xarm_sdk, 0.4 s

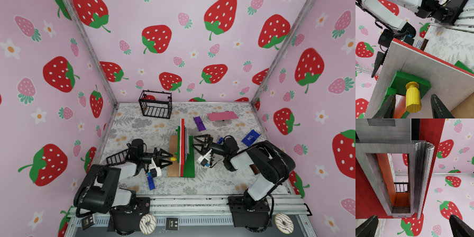R 278 -36 177, 32 95 4, -4 -3 100, 90. L 187 97 154, -4 -100 -7, -43 8 -90, 44. Camera -117 65 878, 62 -1 -78, -1 -100 0
right.set_servo_cartesian([277.6, -35.5, 176.6, 87.8, 1.5, 161.3])
right.set_gripper_position(837)
left.set_servo_cartesian([187.0, 96.6, 154.5, -94.4, -25.5, 179.5])
left.set_gripper_position(412)

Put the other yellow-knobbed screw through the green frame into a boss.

right.set_servo_cartesian([286.5, -61.1, 153.8, 100.6, -7.5, 155.9])
right.set_gripper_position(842)
left.set_servo_cartesian([182.1, 102.9, 153.8, -97.5, -46.9, 181.6])
left.set_gripper_position(415)
